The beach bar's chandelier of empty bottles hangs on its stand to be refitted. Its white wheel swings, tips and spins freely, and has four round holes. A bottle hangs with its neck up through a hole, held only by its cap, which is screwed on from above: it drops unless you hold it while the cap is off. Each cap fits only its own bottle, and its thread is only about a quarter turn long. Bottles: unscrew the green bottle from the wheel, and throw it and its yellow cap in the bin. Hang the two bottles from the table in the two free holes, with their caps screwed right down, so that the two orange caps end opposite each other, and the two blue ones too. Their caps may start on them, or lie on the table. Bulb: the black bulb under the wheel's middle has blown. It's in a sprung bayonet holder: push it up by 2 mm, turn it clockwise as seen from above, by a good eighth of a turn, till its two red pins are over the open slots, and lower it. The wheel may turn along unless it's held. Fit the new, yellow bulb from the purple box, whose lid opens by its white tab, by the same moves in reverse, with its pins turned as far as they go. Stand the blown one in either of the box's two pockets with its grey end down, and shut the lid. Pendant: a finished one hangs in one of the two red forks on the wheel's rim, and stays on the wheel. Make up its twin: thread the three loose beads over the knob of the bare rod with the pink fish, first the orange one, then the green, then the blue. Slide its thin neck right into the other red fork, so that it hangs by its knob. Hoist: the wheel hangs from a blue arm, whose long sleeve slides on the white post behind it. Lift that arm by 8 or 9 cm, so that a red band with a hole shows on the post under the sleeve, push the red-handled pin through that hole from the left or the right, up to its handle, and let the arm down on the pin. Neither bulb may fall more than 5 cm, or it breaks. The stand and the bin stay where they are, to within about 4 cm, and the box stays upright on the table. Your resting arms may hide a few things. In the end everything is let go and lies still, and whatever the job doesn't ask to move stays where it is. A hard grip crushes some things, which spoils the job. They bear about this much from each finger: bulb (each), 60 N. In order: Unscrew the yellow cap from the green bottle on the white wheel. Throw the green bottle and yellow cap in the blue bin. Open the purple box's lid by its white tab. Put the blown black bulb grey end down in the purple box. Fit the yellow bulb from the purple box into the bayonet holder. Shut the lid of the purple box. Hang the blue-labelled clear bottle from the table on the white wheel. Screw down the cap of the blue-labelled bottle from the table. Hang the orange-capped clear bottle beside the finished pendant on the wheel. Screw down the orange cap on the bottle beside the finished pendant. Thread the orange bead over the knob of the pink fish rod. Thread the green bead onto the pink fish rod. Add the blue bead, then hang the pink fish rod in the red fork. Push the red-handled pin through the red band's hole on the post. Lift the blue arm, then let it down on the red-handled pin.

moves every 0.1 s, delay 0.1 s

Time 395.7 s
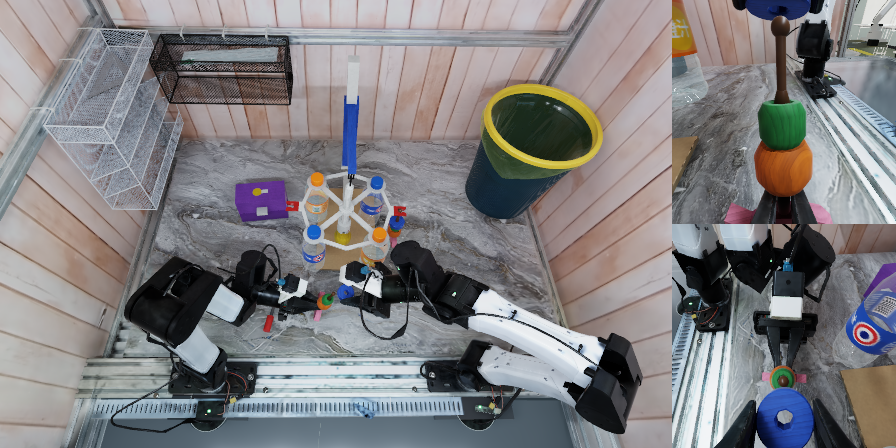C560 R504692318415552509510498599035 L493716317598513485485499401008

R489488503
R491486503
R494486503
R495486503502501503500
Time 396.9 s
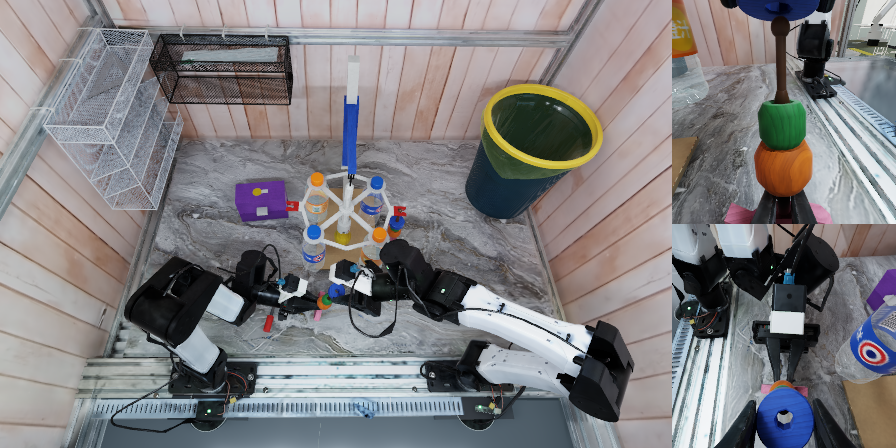C560 R499692319415552509509497600035 L493716317598513485485499401008

hold
hold
R500501498
R499502498
R499501498
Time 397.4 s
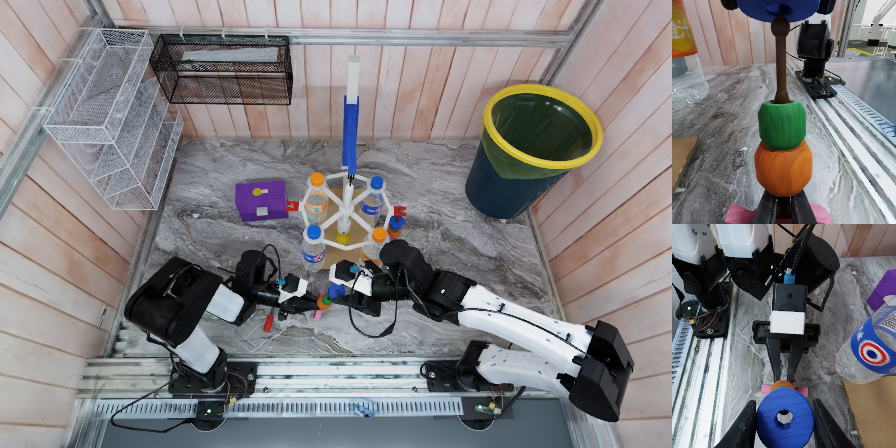C560 R499692319415552509509497600035 L493716317598513485485499401008

hold
R499500501
R499502501
R499504501
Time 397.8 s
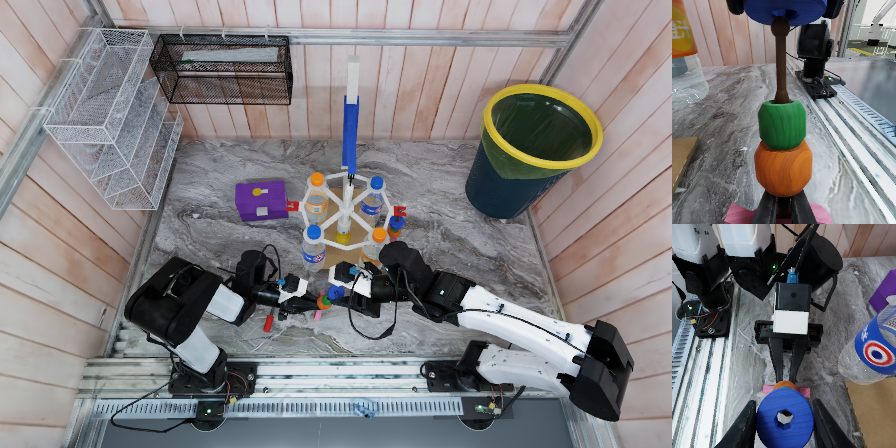C560 R499692318415551509509497600035 L493716317598513485485499401008

R498505501
R498505501
R498506501
R498506500
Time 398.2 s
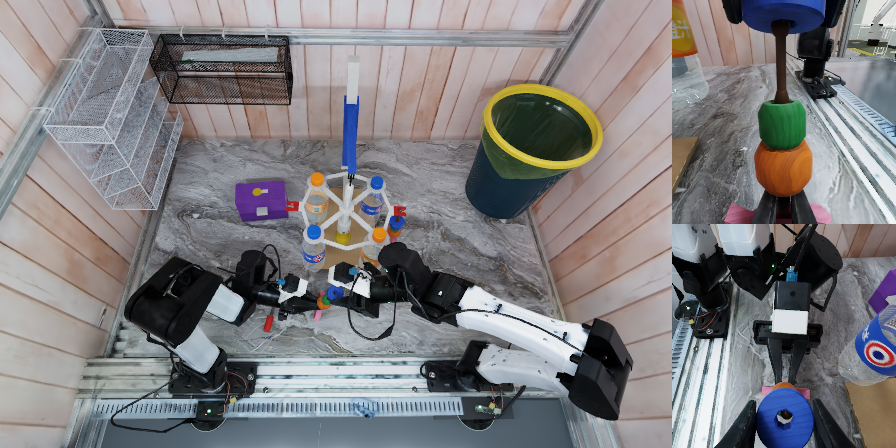C560 R499693319414551509509497600035 L493716318598513485485499401008

R498507500
R498505500
R499504500
R500502499
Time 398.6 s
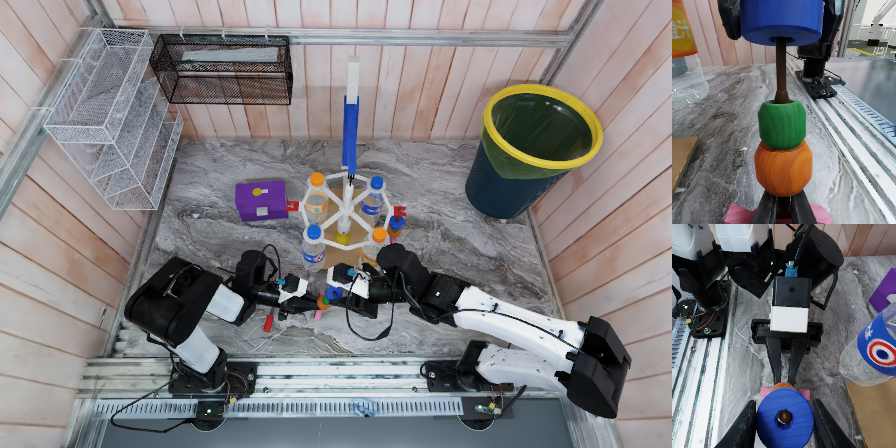C560 R498695319415551510509497600035 L493716318598513485485499401008

hold
hold
R499506500
R497510500
R496514500
